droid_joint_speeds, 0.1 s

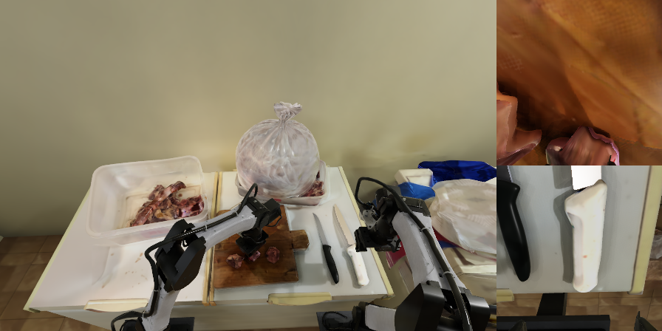R joints -16 76 64 -78 0 -14, 200 -366 152, 1 -1 -100, -2 -100 1, 64. L joints -50 123 98 -72 2 -91, 243 12 62, -9 7 -99, 66 -74 -11, 31. Camera -89 6 886, 68 0 -74, -3 -100 -3

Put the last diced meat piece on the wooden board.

[0.00, 0.00, 0.00, 0.00, 0.00, 0.00, 0.31, -0.01, 0.01, 0.03, -0.03, -0.03, -0.01, 1.00]
